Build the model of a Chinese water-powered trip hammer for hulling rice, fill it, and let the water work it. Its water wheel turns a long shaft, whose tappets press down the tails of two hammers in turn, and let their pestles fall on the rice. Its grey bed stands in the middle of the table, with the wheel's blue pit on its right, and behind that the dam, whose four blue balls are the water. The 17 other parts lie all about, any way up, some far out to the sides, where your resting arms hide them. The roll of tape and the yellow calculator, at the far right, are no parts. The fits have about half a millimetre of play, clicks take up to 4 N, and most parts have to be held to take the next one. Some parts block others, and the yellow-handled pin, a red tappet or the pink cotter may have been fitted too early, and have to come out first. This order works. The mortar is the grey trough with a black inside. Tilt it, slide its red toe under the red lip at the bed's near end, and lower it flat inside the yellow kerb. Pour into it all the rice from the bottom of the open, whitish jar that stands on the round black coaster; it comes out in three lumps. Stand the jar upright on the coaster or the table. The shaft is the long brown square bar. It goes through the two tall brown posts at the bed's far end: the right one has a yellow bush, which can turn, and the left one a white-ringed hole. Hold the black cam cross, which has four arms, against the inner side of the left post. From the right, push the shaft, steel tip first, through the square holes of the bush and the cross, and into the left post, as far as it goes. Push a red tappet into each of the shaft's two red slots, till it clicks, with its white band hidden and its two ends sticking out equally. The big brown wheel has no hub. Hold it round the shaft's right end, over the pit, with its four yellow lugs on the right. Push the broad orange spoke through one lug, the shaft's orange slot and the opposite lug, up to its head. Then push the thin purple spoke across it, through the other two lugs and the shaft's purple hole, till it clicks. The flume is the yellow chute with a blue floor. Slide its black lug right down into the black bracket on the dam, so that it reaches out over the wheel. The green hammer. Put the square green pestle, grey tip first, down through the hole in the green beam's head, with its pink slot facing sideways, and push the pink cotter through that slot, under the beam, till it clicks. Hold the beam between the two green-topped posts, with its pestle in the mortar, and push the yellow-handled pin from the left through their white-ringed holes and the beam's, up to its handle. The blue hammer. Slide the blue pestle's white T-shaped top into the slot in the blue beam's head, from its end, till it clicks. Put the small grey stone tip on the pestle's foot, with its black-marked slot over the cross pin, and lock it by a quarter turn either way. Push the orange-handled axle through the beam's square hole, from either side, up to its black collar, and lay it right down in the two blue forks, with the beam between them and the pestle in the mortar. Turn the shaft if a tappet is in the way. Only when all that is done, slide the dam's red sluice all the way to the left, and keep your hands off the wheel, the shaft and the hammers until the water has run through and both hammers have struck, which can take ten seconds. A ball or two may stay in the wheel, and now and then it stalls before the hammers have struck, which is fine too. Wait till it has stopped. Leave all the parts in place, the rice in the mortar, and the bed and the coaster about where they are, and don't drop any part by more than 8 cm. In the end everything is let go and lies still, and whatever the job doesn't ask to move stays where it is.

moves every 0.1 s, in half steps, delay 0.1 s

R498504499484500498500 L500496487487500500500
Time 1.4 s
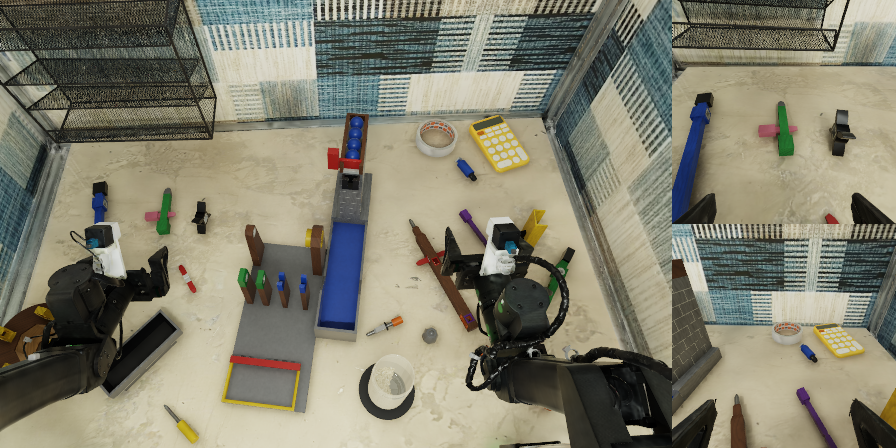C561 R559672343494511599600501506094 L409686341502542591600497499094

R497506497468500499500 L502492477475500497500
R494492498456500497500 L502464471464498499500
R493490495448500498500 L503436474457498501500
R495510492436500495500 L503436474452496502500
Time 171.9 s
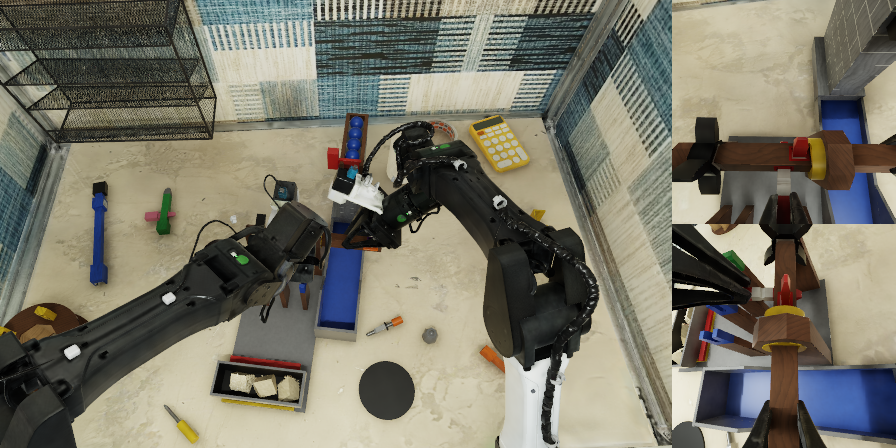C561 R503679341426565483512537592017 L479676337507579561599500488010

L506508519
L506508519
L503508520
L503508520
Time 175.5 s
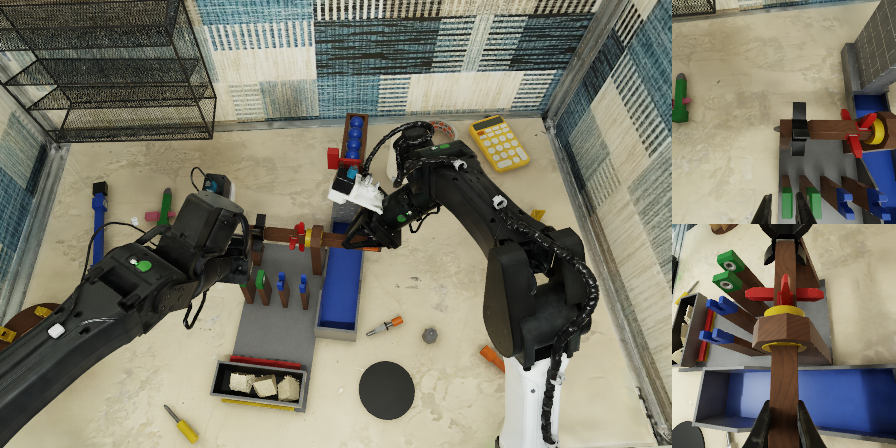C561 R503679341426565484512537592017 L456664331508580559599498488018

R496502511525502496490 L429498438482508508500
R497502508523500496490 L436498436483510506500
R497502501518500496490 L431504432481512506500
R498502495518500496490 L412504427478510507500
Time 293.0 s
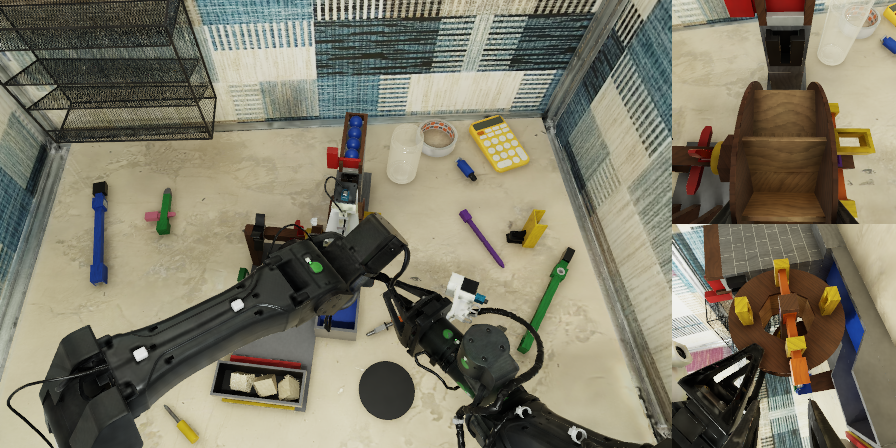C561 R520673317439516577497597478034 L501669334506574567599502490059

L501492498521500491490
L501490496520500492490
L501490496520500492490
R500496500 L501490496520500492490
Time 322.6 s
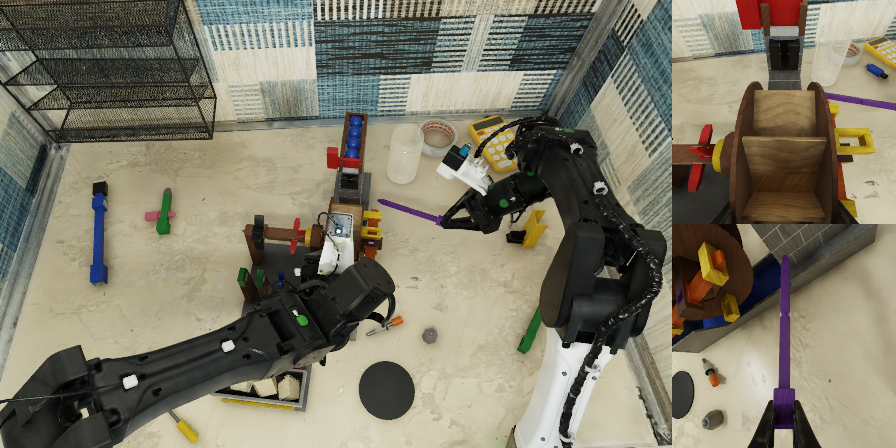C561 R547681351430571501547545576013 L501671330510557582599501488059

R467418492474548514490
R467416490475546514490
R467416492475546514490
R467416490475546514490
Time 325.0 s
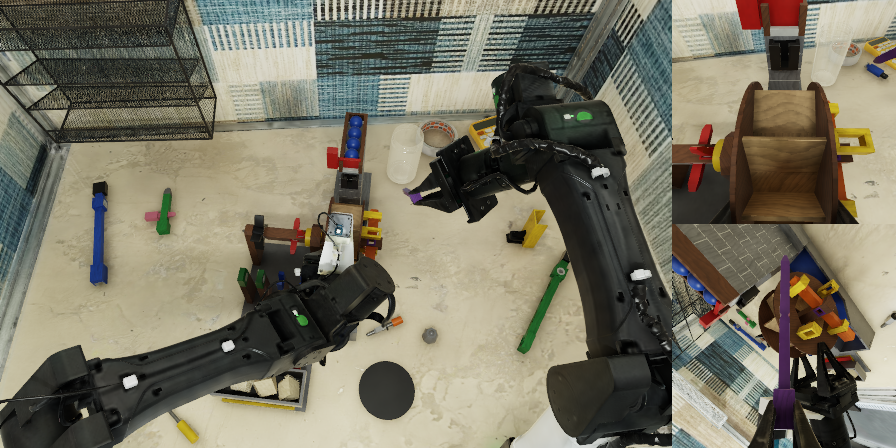C561 R528639338438576519541552425013 L501671330510557582599501488059

R485440482482536508490
R482448485484532509490
R481452489486530510490
R477460492485530512490
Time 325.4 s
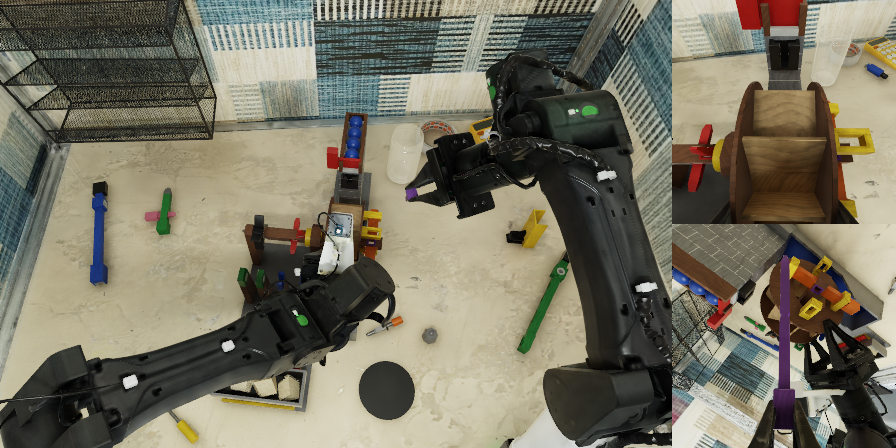C561 R525633336440577520526542413013 L501671330510557582599501488059

R475468493484528513490
R474472497486528516490
R471470498487526519490
R468472499488526521490
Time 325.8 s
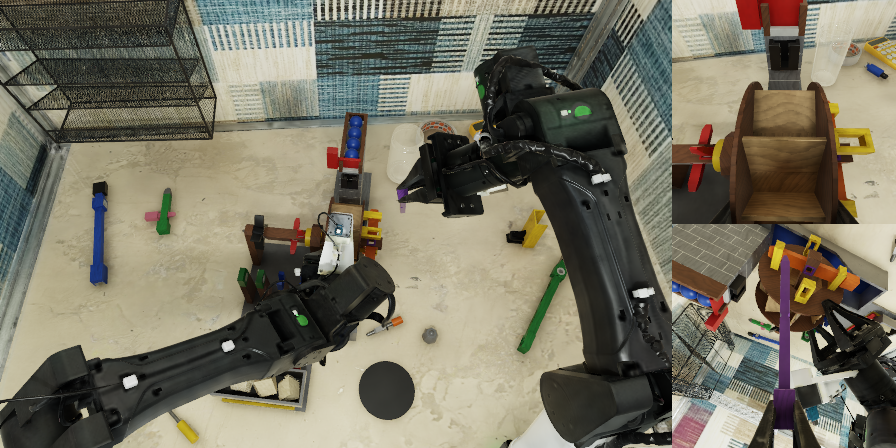C561 R522632334439577518512532406013 L501671330510557582599501488059

R465474498487526523490
R463474495489524524490
R466466494496520522490
R470458493501516522490
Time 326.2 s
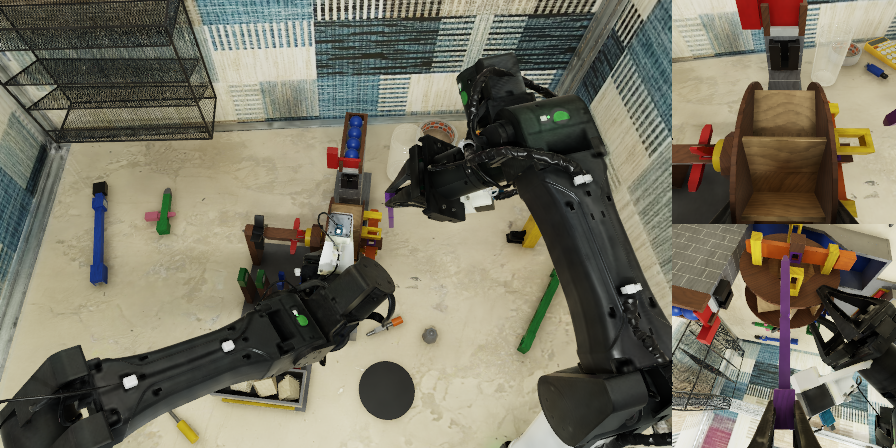C561 R518635334437576516497519402013 L501671330510557582599501488059

R477460494504512518490
R480466490507508515490
R483472489506504513490
R481474487506502513490
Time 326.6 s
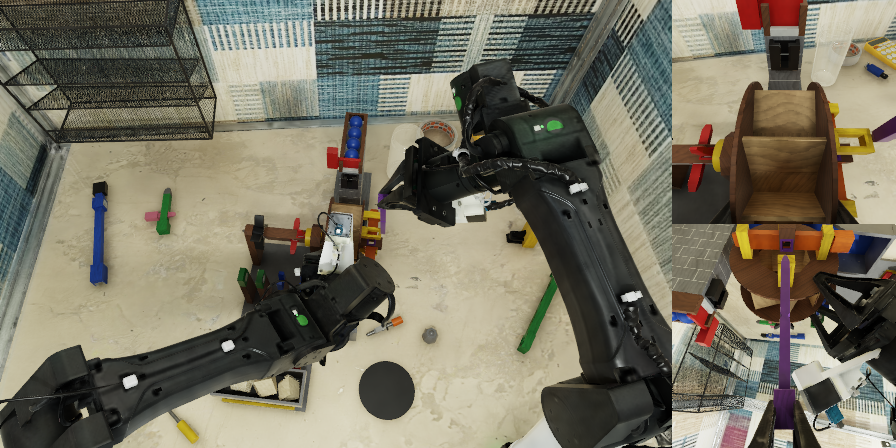C561 R516635334435574518489514402013 L501671331510557582599501488059

R482472491508498512490
R481470489508496512490
R481468489508496512490
R481468489511494510490
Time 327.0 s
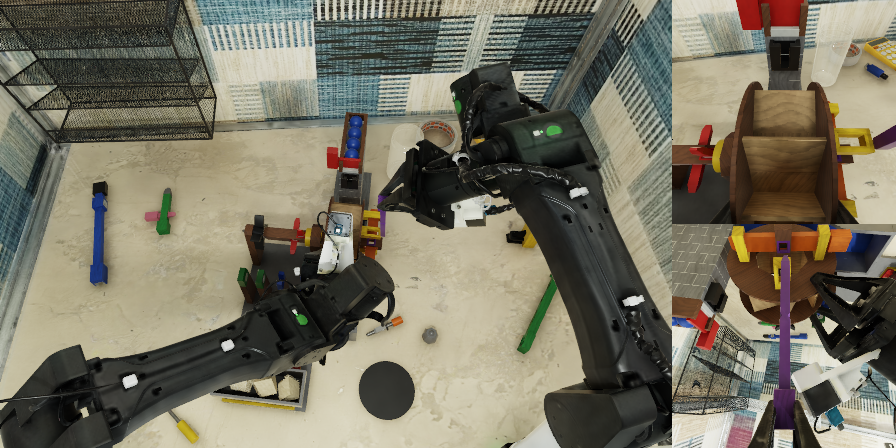C561 R516635334436574519486513402013 L501671331510557582599500488059

R481468489511494510490
R481468489511494510490
R483468489509494510490
R484472492508494512490
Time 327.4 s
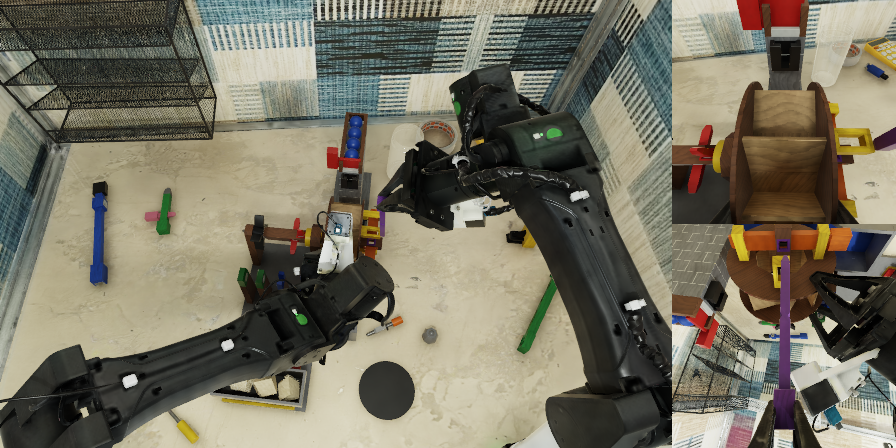C561 R515635333435574519486514402013 L500671331510557582599500488059

R488478498507494509490
R489484500505496508490
R506498507
R514506509500506494490
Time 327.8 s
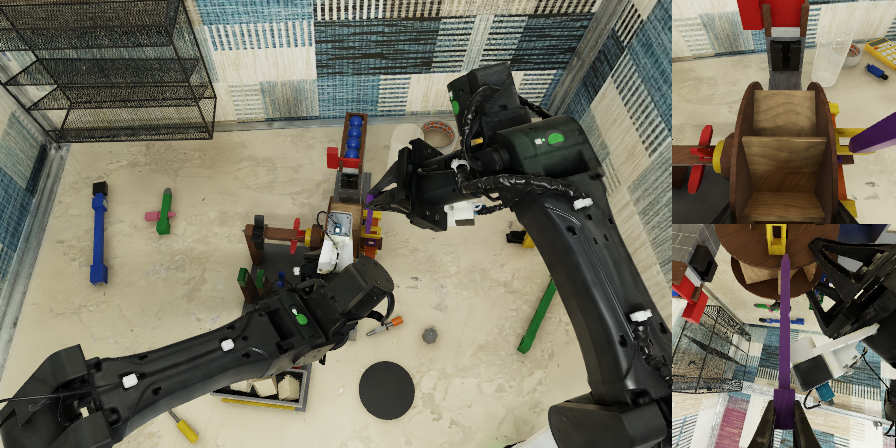C561 R511630331429568518490516402013 L500671331510557582599500488059

R514508507498506493490
R513508505498504493490
R511508504498504493490
R511506504500504496490
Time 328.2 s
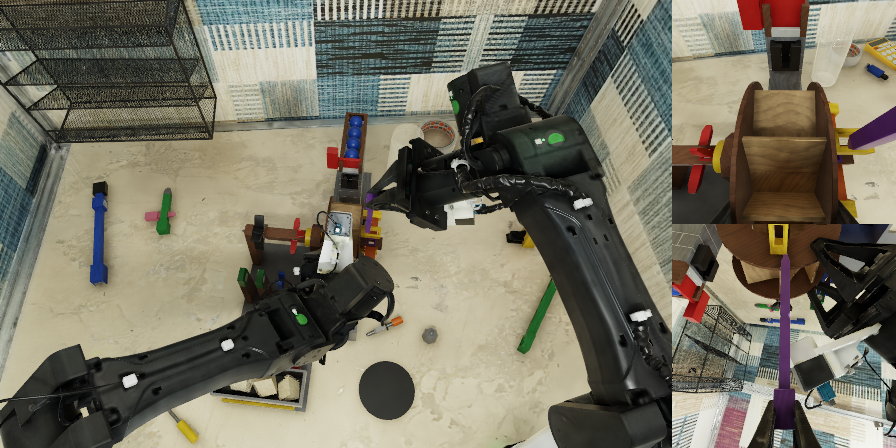C561 R512631331430569519490516402013 L500671331510557582599500488059

R509504503
R506502502
hold
hold
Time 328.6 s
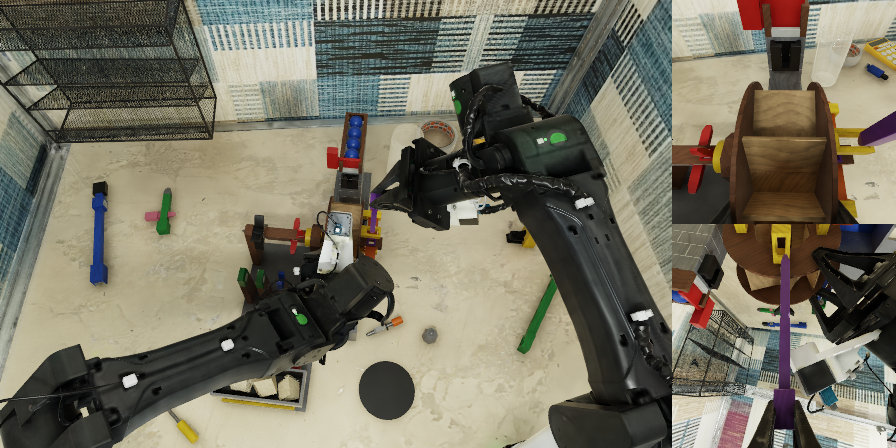C561 R513631332431570520488516402013 L500671331510557582599500488059

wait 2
R501502503
R502504507
R502506507
R501508509
R500508506
R498508506
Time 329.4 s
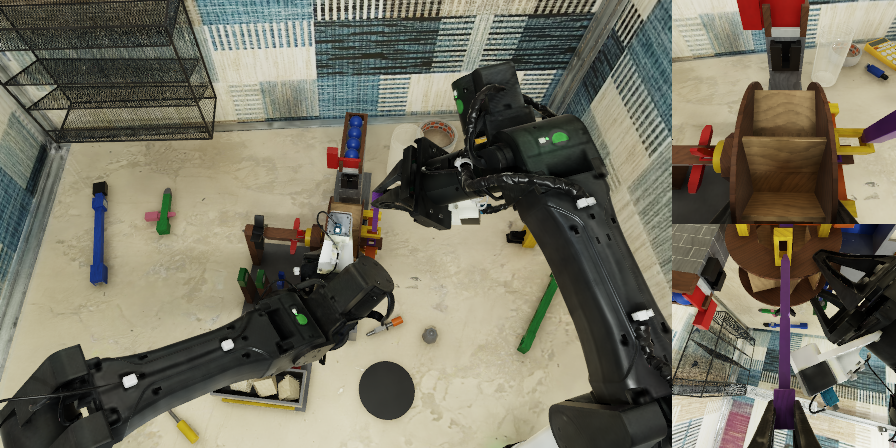C561 R513631332431570521487517402013 L500671331510557582599500488059

R496508505
R496508505
R496508505
R496508505
R496508505
R497508503
R497508503
R497508503
R497506501
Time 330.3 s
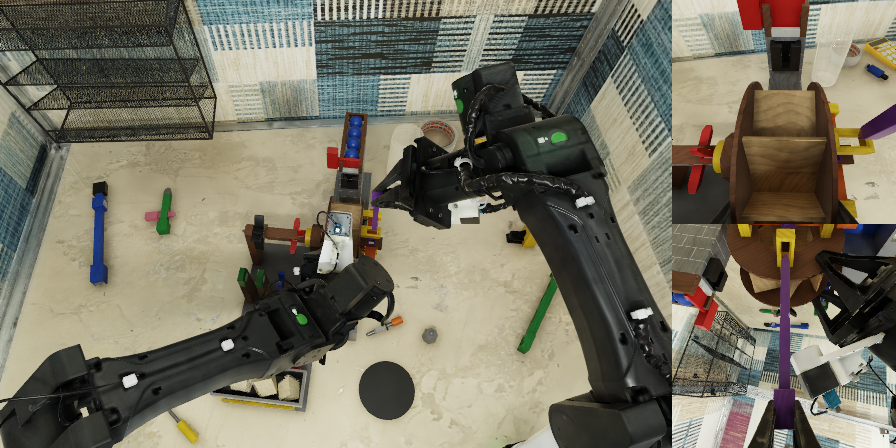C561 R513632333431570521488517402013 L500671331510557582599500488059

hold
hold
hold
hold
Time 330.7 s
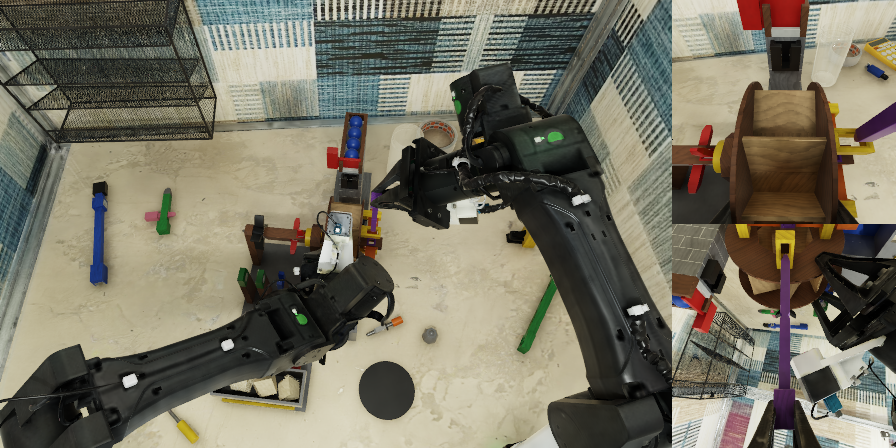C561 R513633333431570520488516402013 L500671331510557582599500488059

R499502502
R500506506
R500512506
R500518506
R500520506503500499490
R500516506
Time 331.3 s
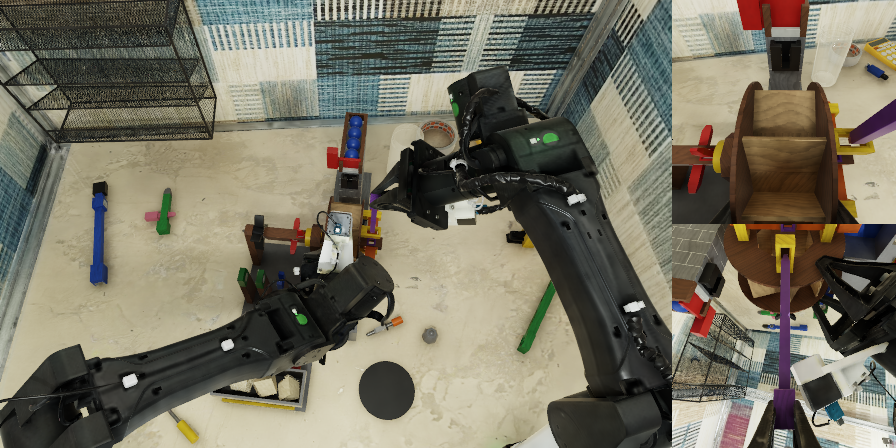C561 R513635334431570519488516402013 L500671331510557582599500488059

R500508504
R501506503
R501506503
R502502501
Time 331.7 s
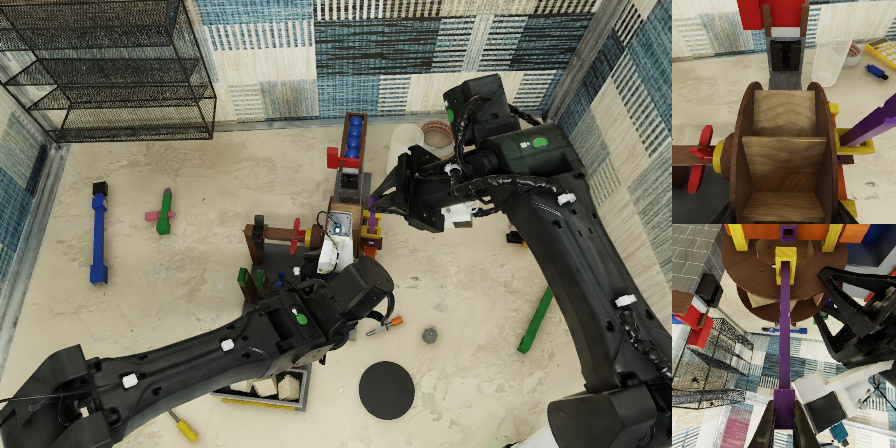C561 R513639335431570519489515402013 L500671331510557582599500488059

R502500501
R502500501
R503500499
R503500499504502500490
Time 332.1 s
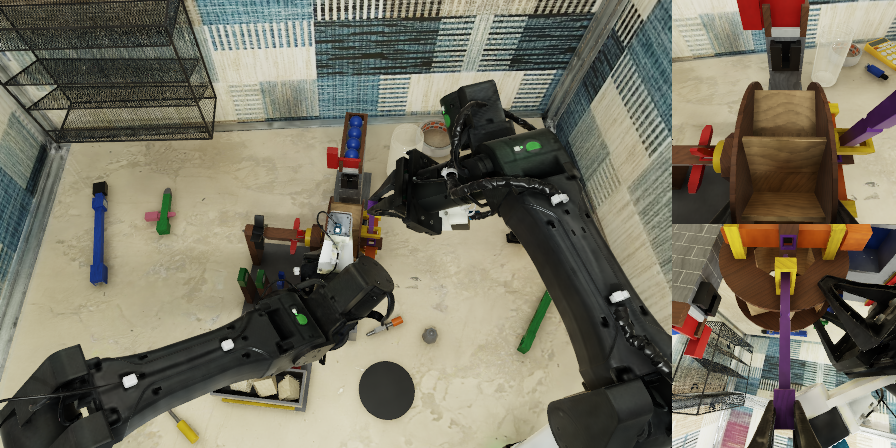C561 R512641335431570518489515402013 L500671331510557582599500488059

R503498497
R504498495
R505494493
R505486493
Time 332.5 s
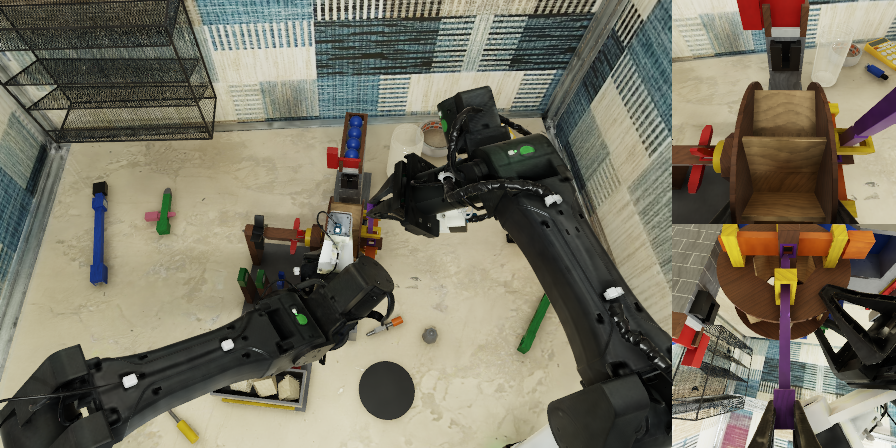C561 R512644336431570518489514402013 L500671331510557582599500488059

R505482491
R505482491
R505482491
R505482491
R505484493
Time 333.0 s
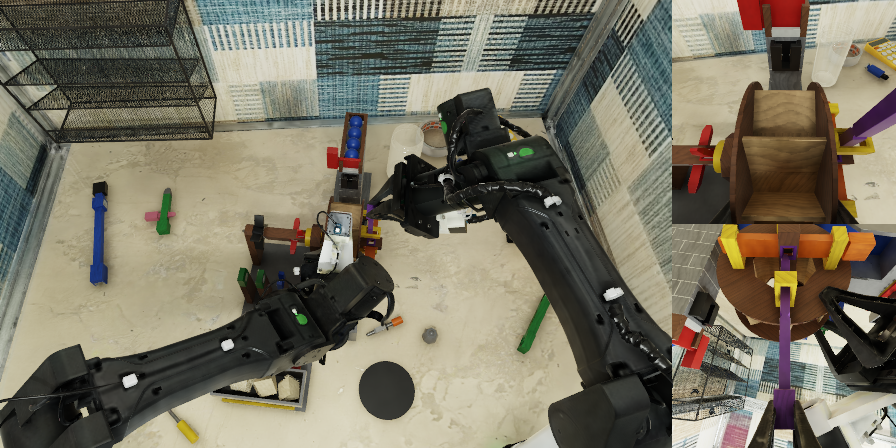C561 R512644335431570519489515402013 L500671331510557582599500488059

R504490495
R503498499
hold
hold
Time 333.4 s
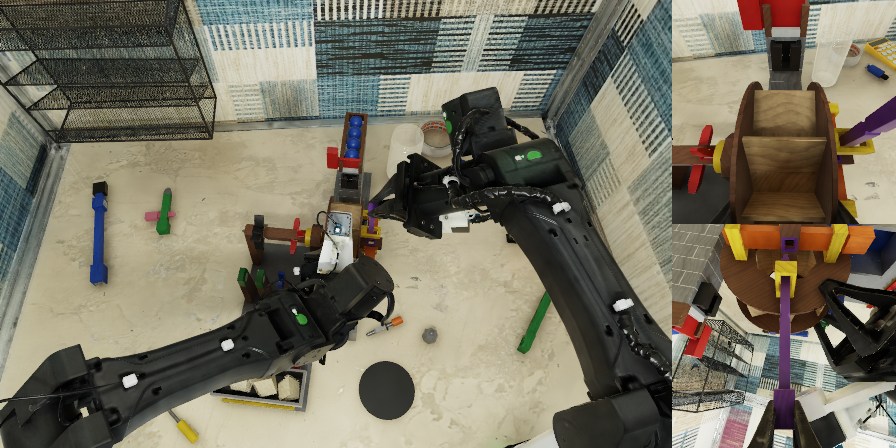C561 R513642335431569520488517402013 L500671331510557582599500488059

hold
hold
hold
hold
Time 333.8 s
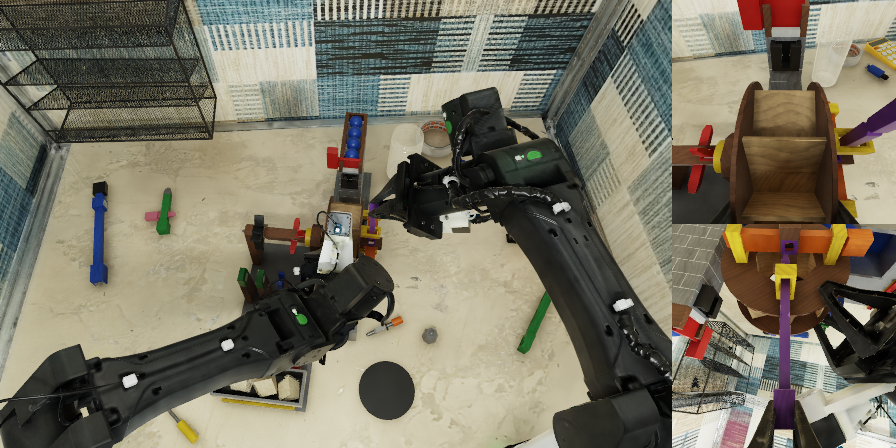C561 R513642335432570521488517402013 L500671331510557582599500488059

hold
R498502499 L501500496
R496504499 L502500494
R497506497497498501490 L502502494
R498508495 L502502494
R498506495 L502502494
R498506495 L502502494
R498502495 L502502494
R498502495 L502502494
R498502495 L502502494
R498502495 L501502496
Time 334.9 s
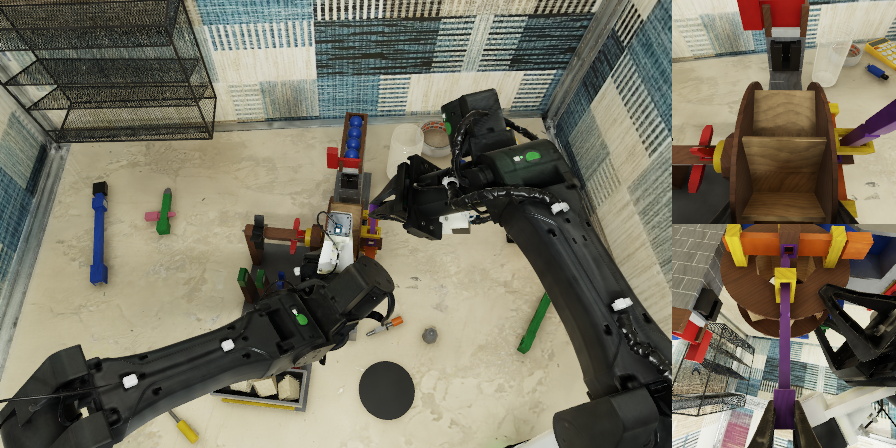C561 R513643335432570521488517402013 L500671331510557582599501488059

R498502495 L501502496
R497500497
hold
R499498497
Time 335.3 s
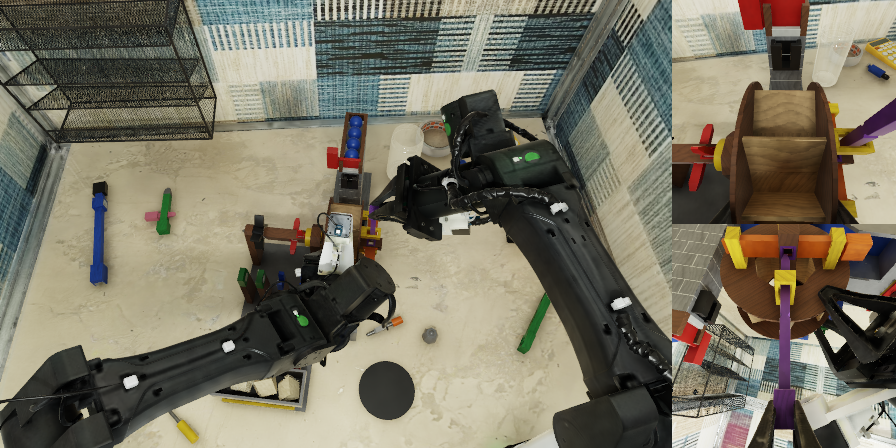C561 R513643335432570520488516402013 L500671330509557582599501488059

hold
R499498497
R497498497
R497498497
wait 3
R499498497 L502504501
R498500495 L502504501
R498500493 L502504501
R498500495 L502504501
R498500495
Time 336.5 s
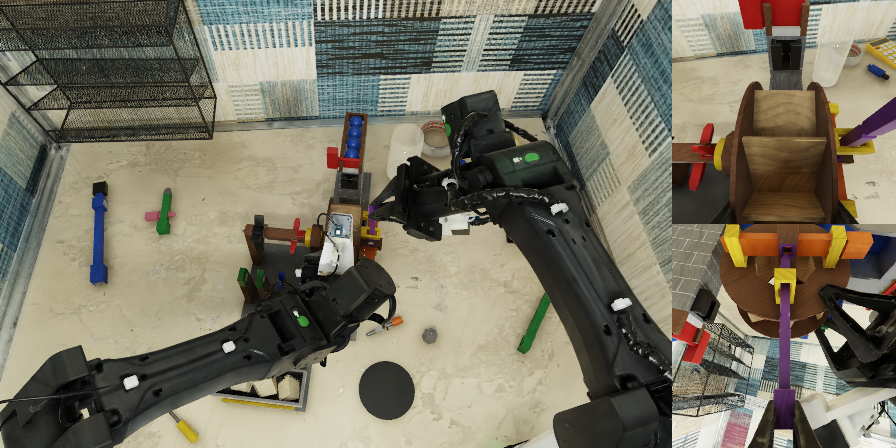C561 R513643334432570520488516402013 L500671330509557582599501488059

R498500495
R498500495
R498500495
R498500495
R500500496
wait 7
L501506498
R497504501 L501504498
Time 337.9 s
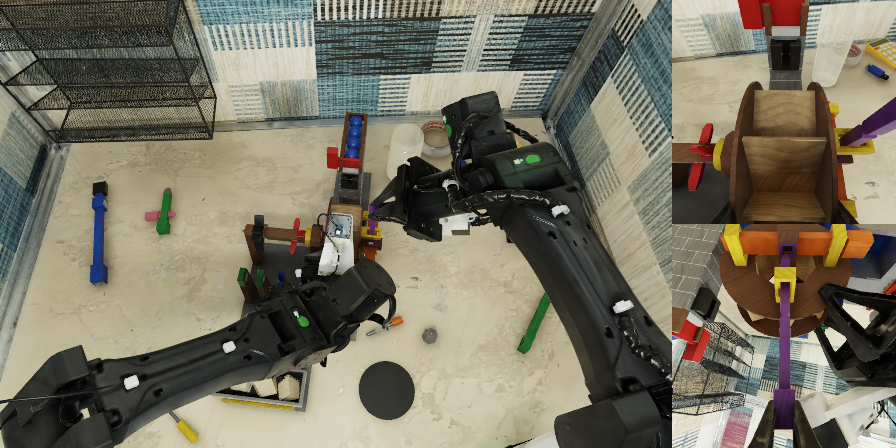C561 R513643334431570521488517402013 L501671330509556582599500488059

R499506504 L501504498
R500510504500500500490 L498504499
R502514507 L498504499
R502518507 L498504499
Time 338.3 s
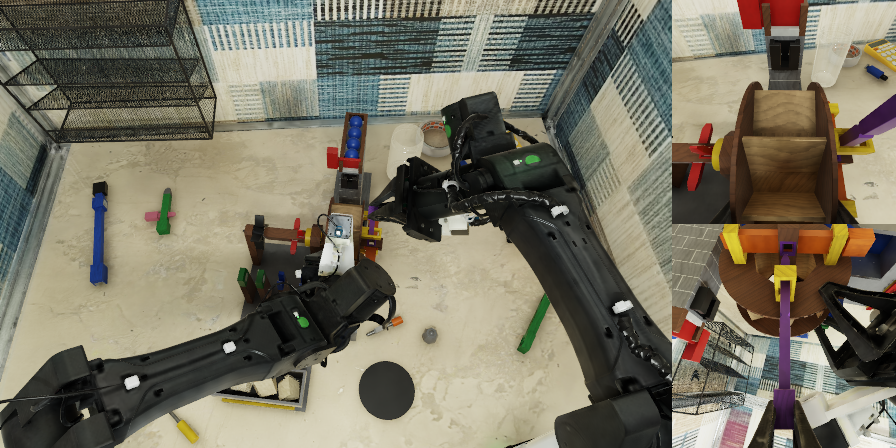C561 R513643334431569521488517402013 L501671330510556582599500488059

R504518508
R504520508
R505520508
R506522507
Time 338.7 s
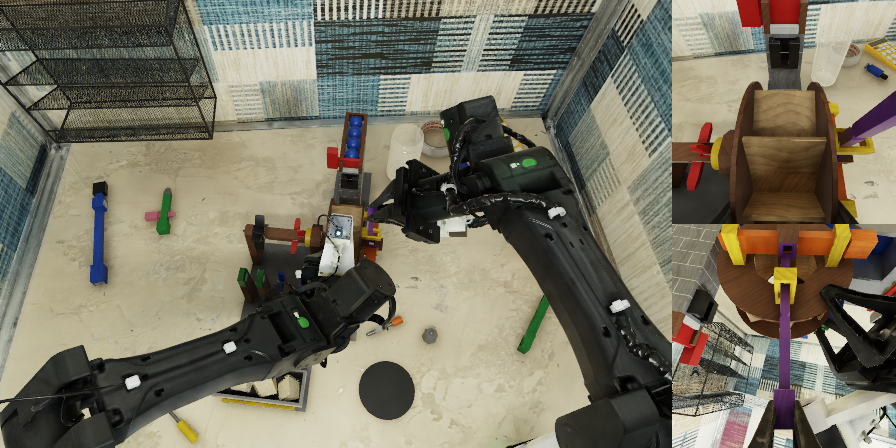C561 R513645334431569521488517402013 L501672330510556582599500488059

R506524507
R505524508
R505524508
R505524508
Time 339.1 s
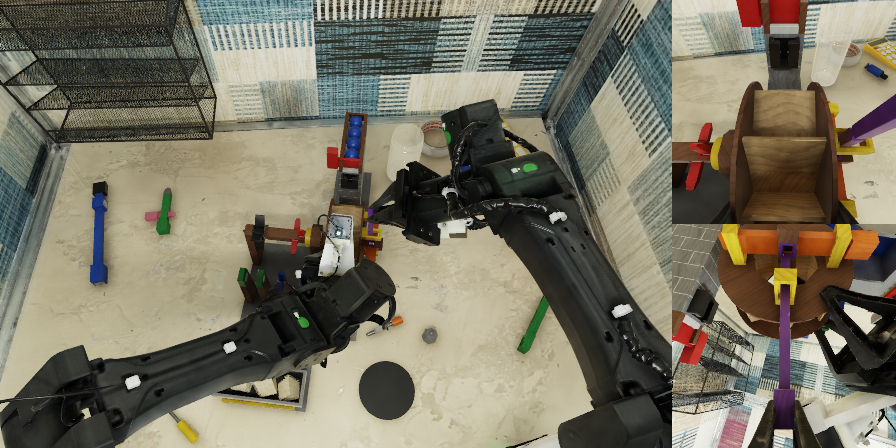C561 R513645334430568522488519402013 L501672330510556582599500488059

R504524508495502496490
R505524508495502496490
R505524508495502496490
R505524508495502496490
R504524508495502496490
R500500500500500500490 L500500500
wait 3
R503498499
R503494497496500499490
R506492500
R509488505496500500490
R507488505
R506492502
R504494501
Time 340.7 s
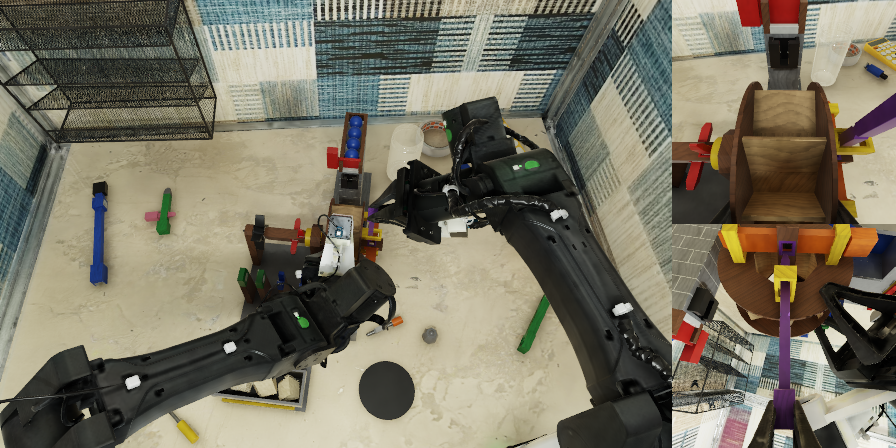C561 R513644334430568521488518402013 L501672330510556582599500488059

R504494501
R504494501
R504494501
R502496501
hold
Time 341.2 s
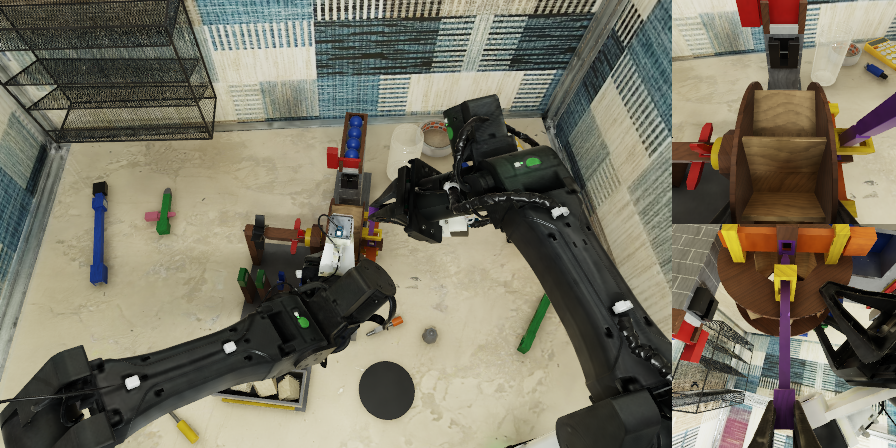C561 R513644334430568520488517402013 L501671330510557582599500488059

hold
hold
R504500501
R506500500
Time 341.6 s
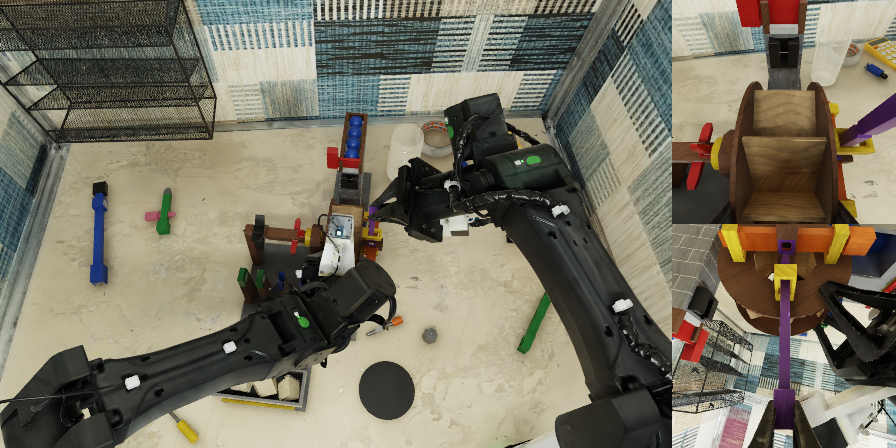C561 R513644334430568520489517402013 L501671330510557582599500488059

R506504502
R506506502
R505510504
R505514504503502499490
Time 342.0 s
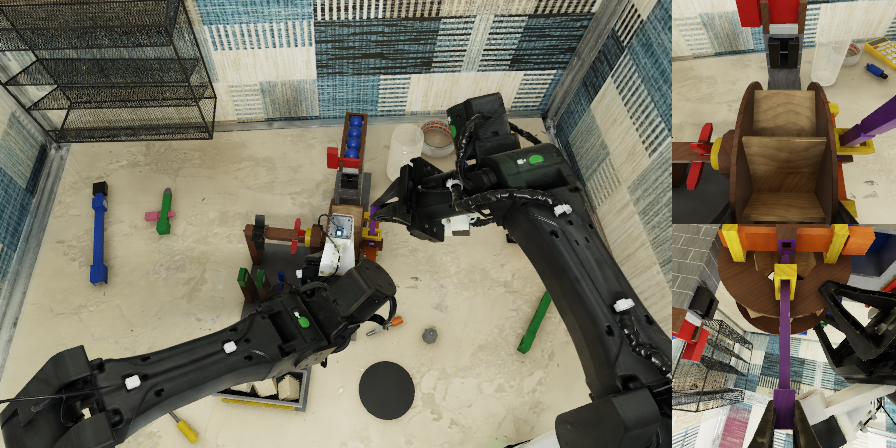C561 R513643334429568519489516402013 L501671330510557582599500488059

R503518503
R503522503
R503516503
R504510501
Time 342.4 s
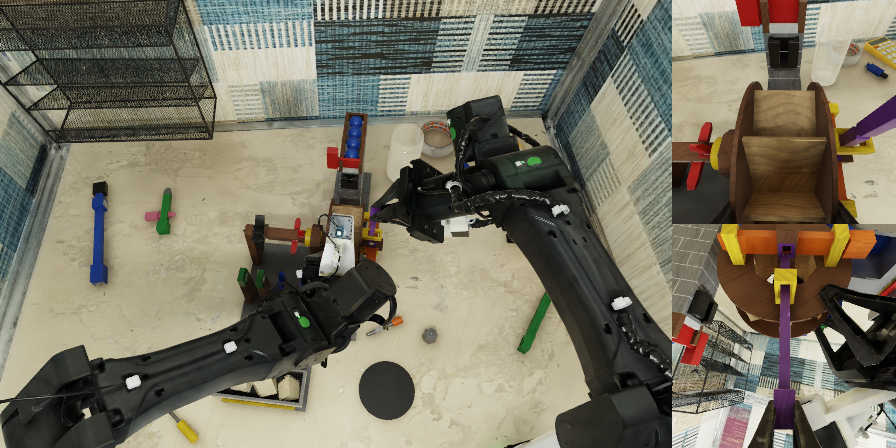C561 R514645334429568519489516402013 L501672330510557582599500488059

R504508501
R504508501
R504508501
R504508501
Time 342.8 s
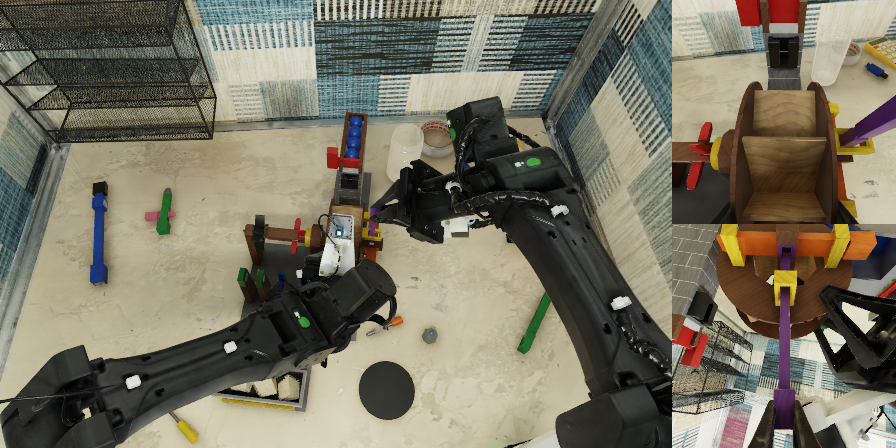C561 R514645334429567519489516402013 L501672330510557582599500488059

R504506501
R505506504
R505506504
R503506503
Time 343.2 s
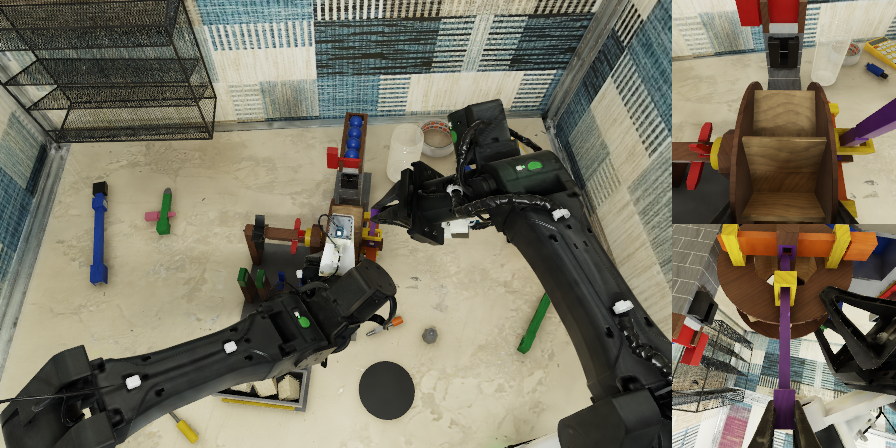C561 R514645334429567520489517402013 L501672330510557582599500488059

R503506503
R503506503
R503502503
hold
R499496502
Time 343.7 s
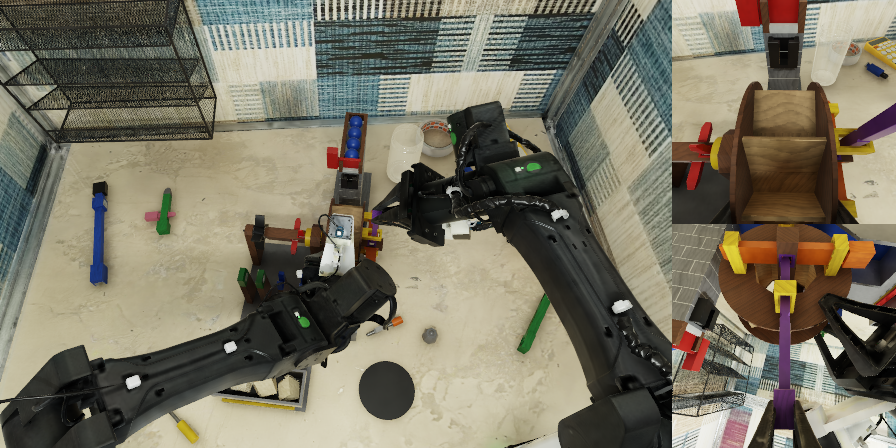C561 R514646334430568521488517402013 L501672330510557582599500488059

R497496501
R497496501
R499496502
R499496502
R499496502
R497496501
R499496502
R499496502
R499496502
R499496502
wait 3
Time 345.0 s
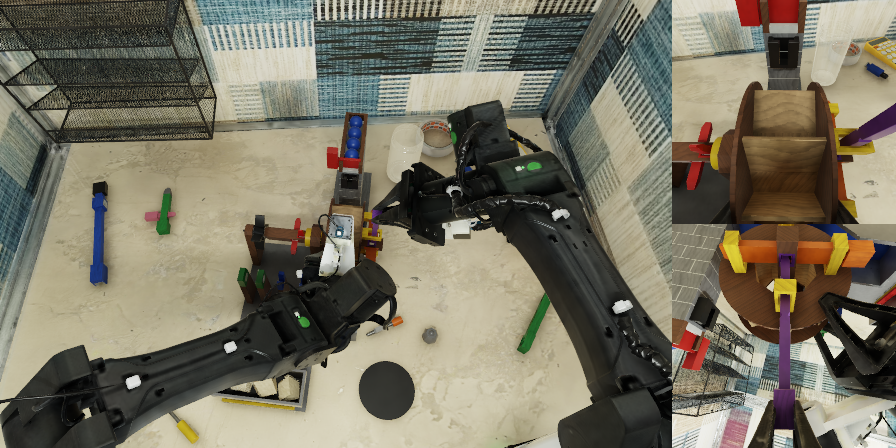C561 R514646334430568521488517402013 L501672330510557582599500488059

hold
R499500502496498500490
R499500504494498500490
R497502503
R497506501
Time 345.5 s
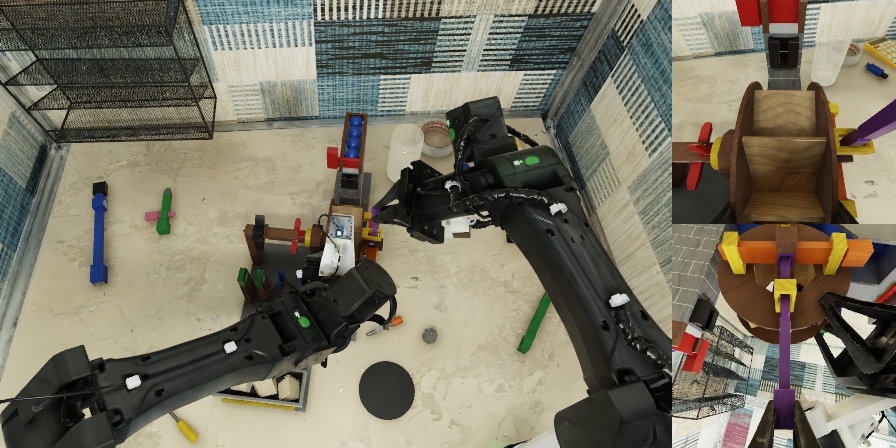C561 R514646335430569519488515402013 L501672330510557582599500488059

R498506499
R500508500
R500512500
R500514500
R500516500
R499518502
R500522500
R500522500
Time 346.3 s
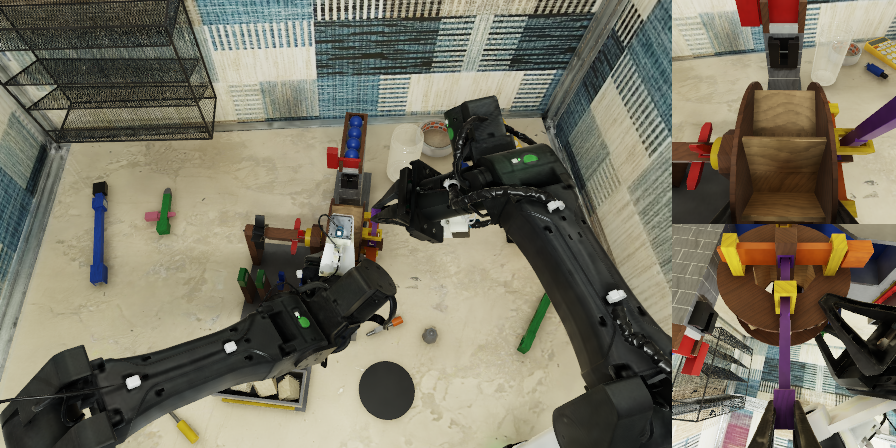C561 R514647335430569518488514402013 L501672330510557582599500488059

R500520500
R501516498
R501514498
R501514498
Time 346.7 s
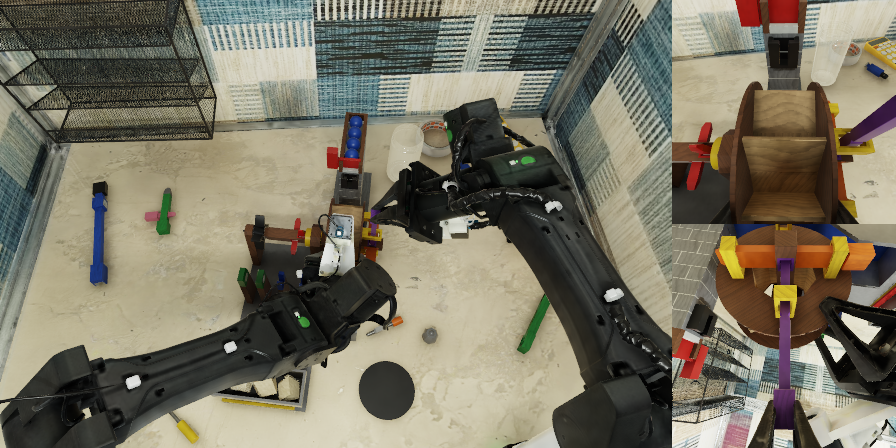C561 R514648335430569518488514402013 L501672330510557582599500488059

R501514498
R501512498
R501508498
R501506498
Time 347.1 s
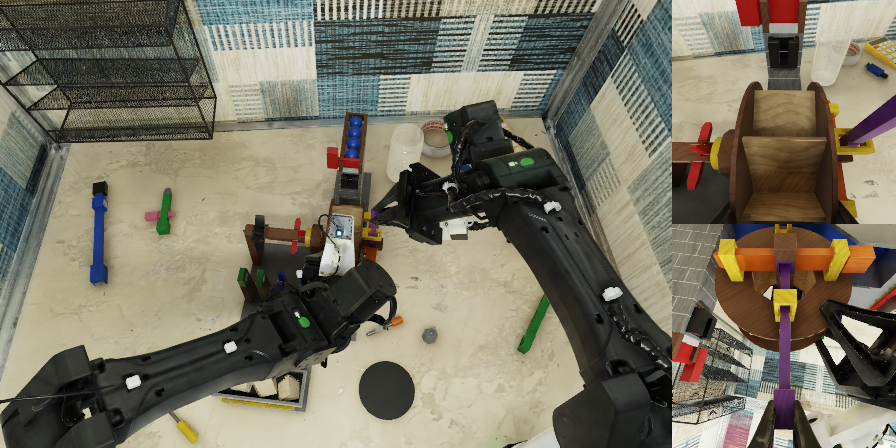C561 R514649336430569518488514402013 L501672330510557582599500488059

R501506498
R501506498
R503506499 L500500500501500498537
R503506499 L500500500501500498537
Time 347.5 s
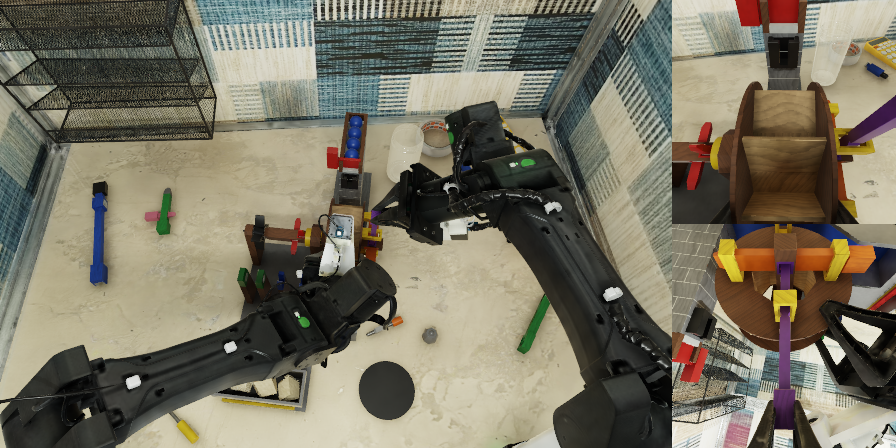C561 R514649336429568518488514402013 L501672330510557582599500488061

R503504499 L500500500500500500530
L495506496
L493508495
L493508495
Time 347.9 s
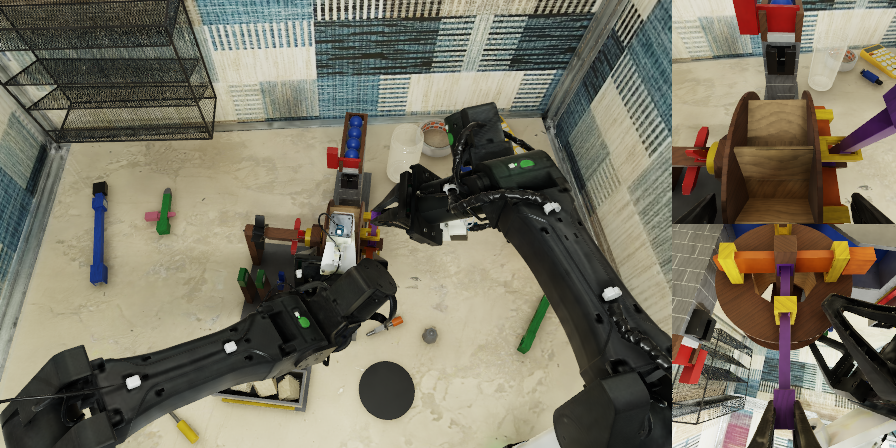C561 R514649335429568518488514402013 L502670331511555583599498488094

L493508495
L488502485496500505500
L486496475496498505500
L484482458
